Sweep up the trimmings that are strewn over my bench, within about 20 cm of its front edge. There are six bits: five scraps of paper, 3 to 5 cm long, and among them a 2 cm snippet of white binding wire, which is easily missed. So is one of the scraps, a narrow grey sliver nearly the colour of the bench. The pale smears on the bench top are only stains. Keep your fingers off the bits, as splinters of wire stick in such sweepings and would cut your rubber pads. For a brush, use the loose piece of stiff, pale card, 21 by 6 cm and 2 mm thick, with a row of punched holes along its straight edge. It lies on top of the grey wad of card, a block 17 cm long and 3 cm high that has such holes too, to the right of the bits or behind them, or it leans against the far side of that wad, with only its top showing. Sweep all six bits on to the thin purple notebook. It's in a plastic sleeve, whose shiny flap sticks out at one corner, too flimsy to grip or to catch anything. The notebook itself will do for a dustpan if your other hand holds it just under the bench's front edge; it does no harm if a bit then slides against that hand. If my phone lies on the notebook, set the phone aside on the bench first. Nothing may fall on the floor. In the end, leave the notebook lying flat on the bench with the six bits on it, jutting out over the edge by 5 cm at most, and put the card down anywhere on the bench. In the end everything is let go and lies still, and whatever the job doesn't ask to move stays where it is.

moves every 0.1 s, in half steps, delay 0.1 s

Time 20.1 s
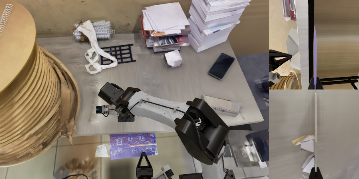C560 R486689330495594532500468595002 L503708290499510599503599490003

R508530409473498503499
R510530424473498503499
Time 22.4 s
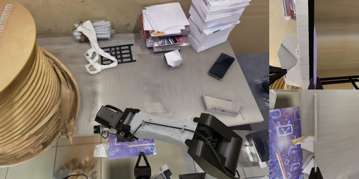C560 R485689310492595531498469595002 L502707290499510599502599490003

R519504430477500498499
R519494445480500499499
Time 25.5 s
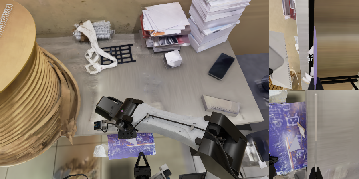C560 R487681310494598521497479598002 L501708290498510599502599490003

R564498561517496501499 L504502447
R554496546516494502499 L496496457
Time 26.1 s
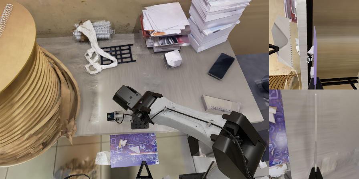C560 R499681321491595528496471596002 L504709280502510599502599490003

R548498552521490499499 L485486469498490501498
R549500554523488499499 L481482479499488503498
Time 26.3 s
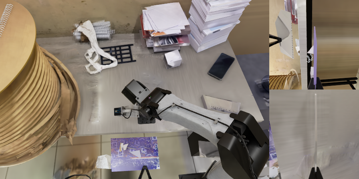C560 R504681326491594532496467594002 L505709276504510599503599490003

R560500559523488499499 L482478480499488503498
R548498552521492499499 L486480483500488500498
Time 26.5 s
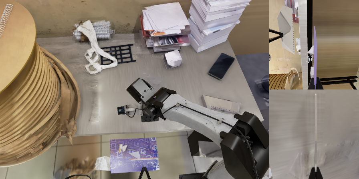C560 R508681329490593536494464593002 L504708275502510599502599490003

R540498558524490501499 L491466487499490498498
R539504560527488501499 L490452492499490498498
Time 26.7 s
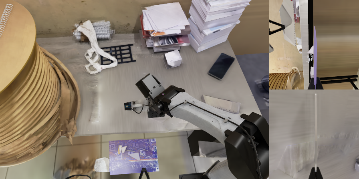C560 R513681334490591540494459591002 L503707274502510599501599490003

R549508568530488502499 L491436494499490498498
R536504555525492502499 L494444494498492497498
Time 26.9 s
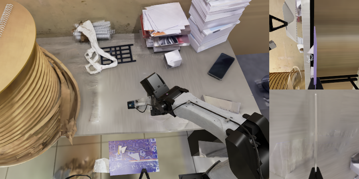C560 R517682338490589544492455589002 L504705273501510599502599490003

R525502560529490505499 L493442500499492498498
R522504567535490506499 L490440507498494501498
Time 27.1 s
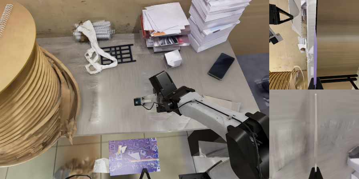C560 R522683343490587549492450586002 L504701273501510599503599490003

R530510576538490506499 L489430509498494501498
R526506562530494506499 L494442506
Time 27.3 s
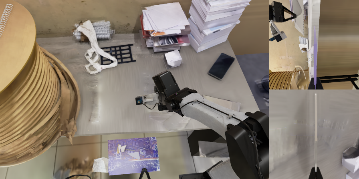C560 R524684347488583555491444582002 L503698273501510599503599490003

R521508565532492505499 L495456522
R521514570535490506499 L495468539501494504498
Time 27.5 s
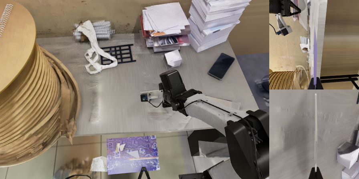C560 R528684352488578561491438578002 L503694274501511599503599489003

R530526576537490505499 L493468552
R524520558528492503499 L498474537
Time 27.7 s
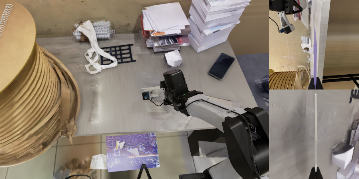C560 R530685357486574566491433573002 L502692277499510600501600490003

R515514557531492504499 L507482541497502495498
R513512561535490506499 L514488548496504493498
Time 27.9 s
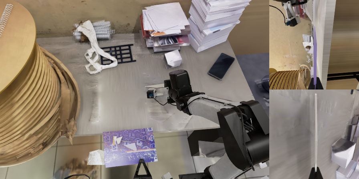C560 R534688362486570570491429570002 L501690281497509600499600490003

R509528547530492506499 L517490558496504493498
R510540530522494505499 L521492558497506492498
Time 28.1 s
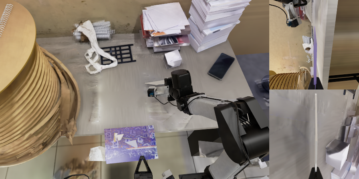C560 R535689366484565574490424564002 L501689285498511599499599489003

R494520513517494504499 L534496549497510492498
R491506508512496504499 L543498548499512491498
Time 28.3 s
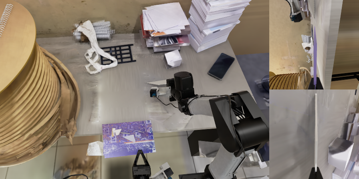C560 R537693368484562577490422561002 L499689290497512599498599488003

R491508501507496503514 L556496549501512490498
R493514497504498502508 L560492556501512490498
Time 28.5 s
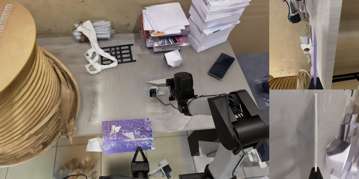C560 R536692369483560578490420559002 L499690292499514599496599486003

R494520494501498502515 L561482565503510486498
R495522492501498502508 L562468574502510482498
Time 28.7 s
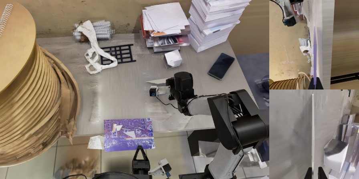C560 R536692370482558579491419558012 L500693294500515599493599485003

R496522486499498503516 L558464582502510477498
R496520483498498501511 L552468588500512478498
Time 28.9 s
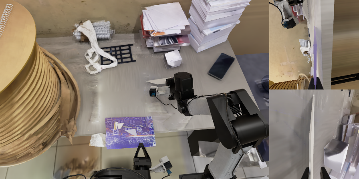C560 R536692370482558579491419557020 L501694297499515599492599485003

R499518472498498501506 L546474578501512480498
R499514462 L543478565501514480498
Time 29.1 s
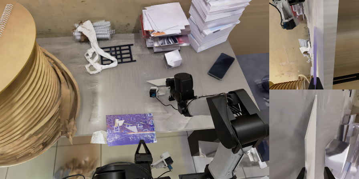C560 R536693369482559579491419558028 L502694301498515599493599485003

R504506455 L542480546502516482498
R505486456 L542484528501518483498
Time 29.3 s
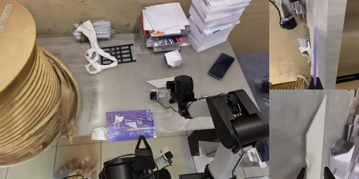C560 R537696366482561578490421560028 L502694305496515599495599485003

R516450466507500503500 L543490510502518484498
R525432469507498503500 L538498504501516483498
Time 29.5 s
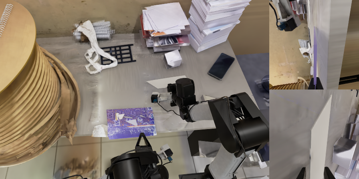C560 R538694363482561578490420560028 L503694307498514599494599486003

R522442476 L533500503501514483498
R529450471 L531502504499514484498
